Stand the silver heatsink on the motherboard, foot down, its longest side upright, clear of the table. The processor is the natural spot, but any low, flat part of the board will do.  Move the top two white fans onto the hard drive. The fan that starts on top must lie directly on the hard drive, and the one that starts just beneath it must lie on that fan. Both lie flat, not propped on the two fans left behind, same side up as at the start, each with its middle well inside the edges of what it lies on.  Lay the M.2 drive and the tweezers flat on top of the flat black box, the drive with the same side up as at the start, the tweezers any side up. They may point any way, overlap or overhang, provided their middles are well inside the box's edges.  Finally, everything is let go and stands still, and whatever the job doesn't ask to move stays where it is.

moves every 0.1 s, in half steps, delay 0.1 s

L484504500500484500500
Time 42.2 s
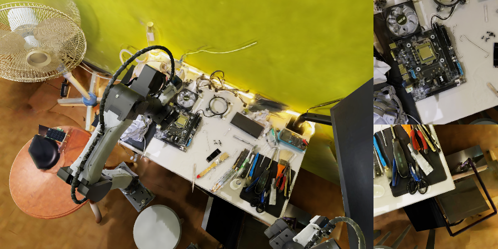C570 R578680234533589532567503425093 L489682330534589529568498427093

L469506502498468501500
L454508502498454501494
L446504504502446499494
L443504506502442499492
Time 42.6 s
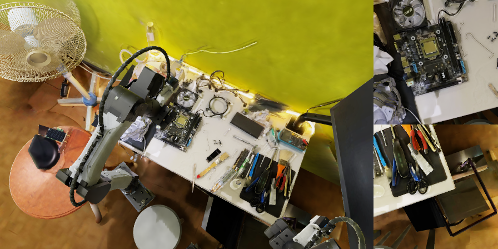C570 R578680234533589532567503425093 L485683330529590531576498436090

L443506506502440499495
L443506510502440499494
L442508509500440500500
L441506510500438500494
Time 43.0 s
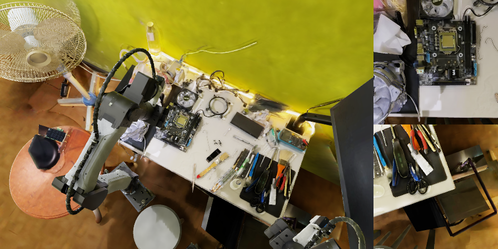C570 R578680234533589532567503425093 L478685330519591537591498458082

L441506507500438500500
L439508504500438500494
L437510500499438503500
L436510498499440503494
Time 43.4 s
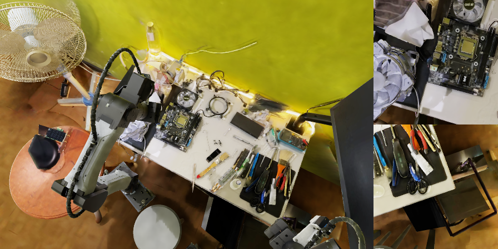C570 R578680234533589532567503425093 L471686331509591541599497485075

L435510497499440503500
L432512496499438503494
L434510495498438504500
L439510495498442504494
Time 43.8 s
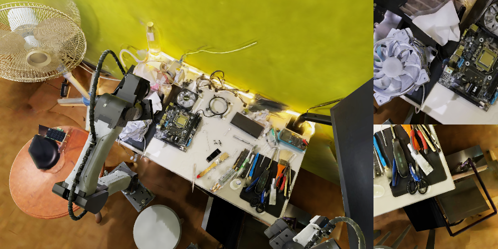C570 R578680234533589532567503425093 L463688332497591541599497513069

L445508493498448504500
L450510495498456504500
L464510494497468507500
L468510493497474507500
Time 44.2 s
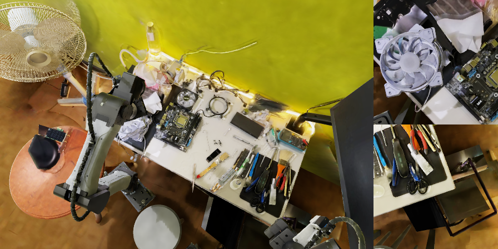C570 R578680234533589532567503425093 L456688332488591540594496535064

L471510494497476507500
L469510495494474506500
L466510494494474506500
L466510494494474506500
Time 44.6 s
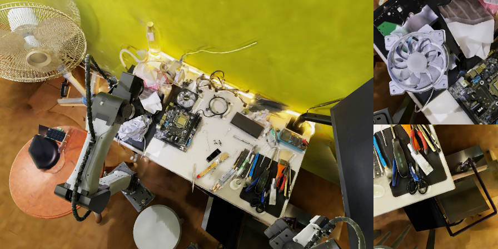C570 R578680234533589532567503425093 L454689332484591538589497545064

L471506494497480507500
L477504493497486507500
L483504494497490507500
L484506493497492507500
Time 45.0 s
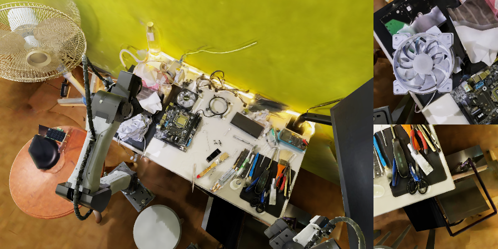C570 R578680234533589532567503425093 L452690332482591537586497551064

L484506493495494508500
L484506493495494508500
L487504494496496505500
L492502495
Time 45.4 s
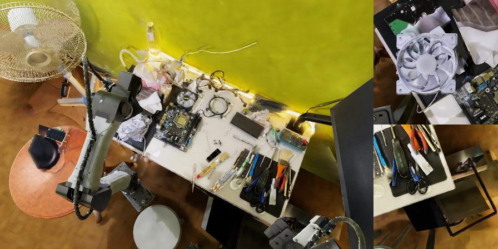C570 R578680234533589532567503425093 L451690332480591536585498553064

L496502498
hold
hold
hold
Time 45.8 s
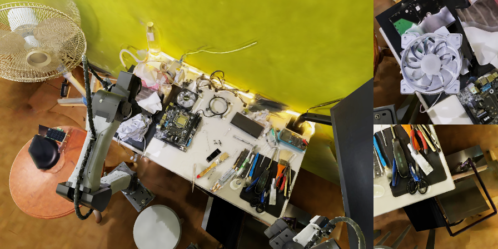C570 R578680234533589532567503425093 L450690331478591535584500554064

hold
L506528490496500498500
L508556479493500497500
L513576471493502492500
L516546484502502492500
L523540488504502488504
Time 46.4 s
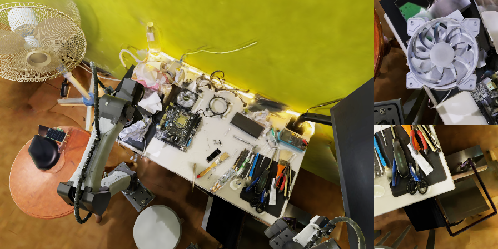C570 R578680234533589532567503425093 L448701327476593526584506554064

L529548490505504485500
L527570479498504485500
L527550486501502486500
L529546490502502485505
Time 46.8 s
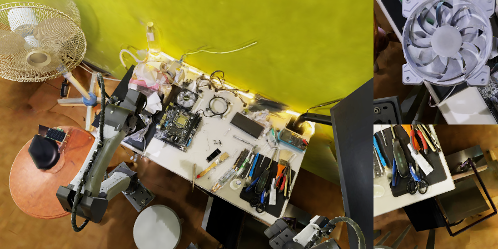C570 R578680234533589532567503425093 L450710323478594524584506554067

L530554492502504485505
L528572481497504483500
L526550489500504484500
L524548502503502486500
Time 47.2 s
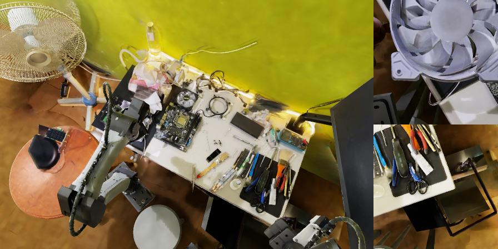C570 R578680234533589532567503425093 L451721319480596520584506553071

L522554510506502487500
L514560520506502490500
L506550534507502489500
L501524556510502489500
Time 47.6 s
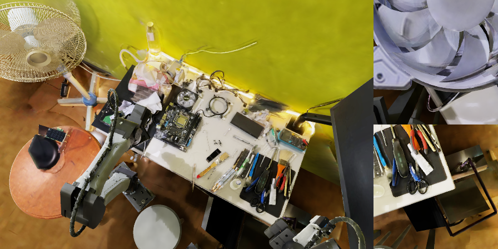C570 R578680234533589532567503425093 L451731318481597518584506554071

L494508564508500490500
L502498550507504491500
L504490549508504490500
L506482552511502491500
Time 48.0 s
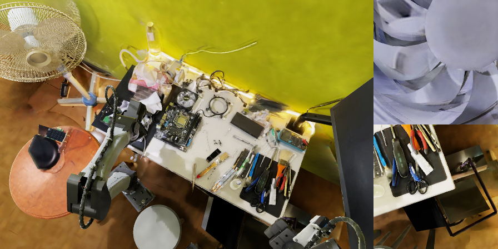C570 R578680234533589532567503425093 L448735323482597517582506557071

L502482555511498491500
L506484545510500494500
L506484541510502494500
L504484537509502495500
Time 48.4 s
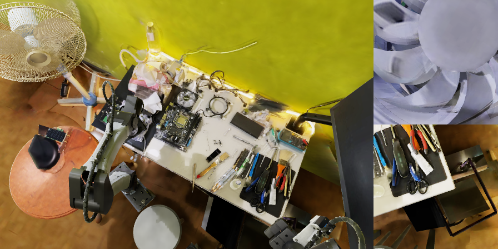C570 R578680234533589532567503425093 L447735328482597517581504559071

L502484538509502495500
L502484538509502495500
L502484538509502495500
L500484539509502495500
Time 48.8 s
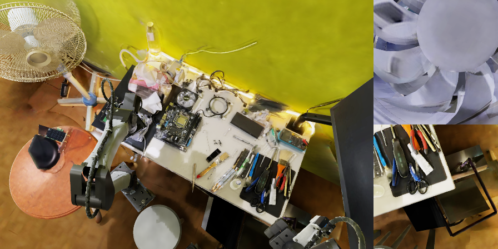C570 R578680234533589532567503425093 L445735330482597517580504560071

L504486535509502495500
L507486528509504495500
L510486524509504495500
L509486523509504495500
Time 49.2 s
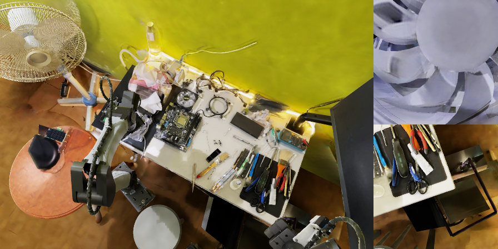C570 R578680234533589532567503425093 L445735332482597517579504561071

L509486523509504495500
L509486523509504495500
L510486520508504493500
L508490514506502494500
L504496507
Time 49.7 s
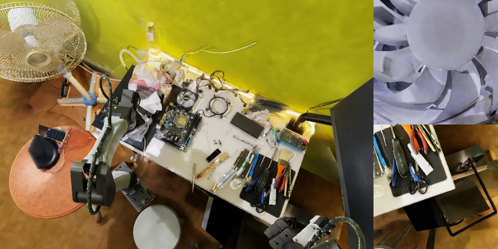C570 R578680234533589532567503425093 L445733334483597520580501560071

L504498502
hold
hold
hold
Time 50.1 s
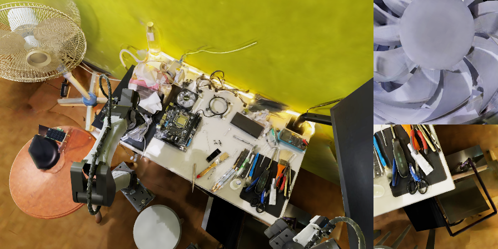C570 R578680234533589532567503425093 L446733335485597521580499559071

hold
L501464495506502487500
L501430490512506474500
L482428492517508462500
L468444493519512458500
L458480492513518455500
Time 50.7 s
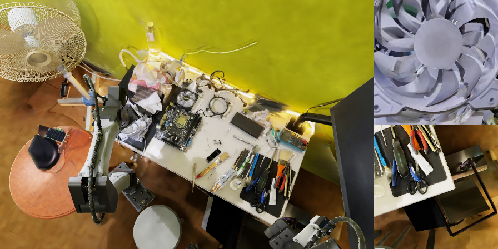C570 R578680234533589532567503425093 L442723336496595530578484561071

L460496496514524452500
L464494505517528450500
L465488512523530449500
L465482516528530449500
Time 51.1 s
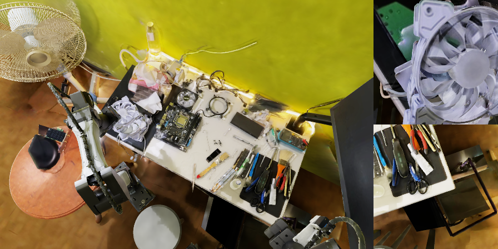C570 R578680234533589532567503425093 L429723335516592536572464560071

L465480516530530449500
L471482517530528449500
L475484517532526448500
L486496520531522447496
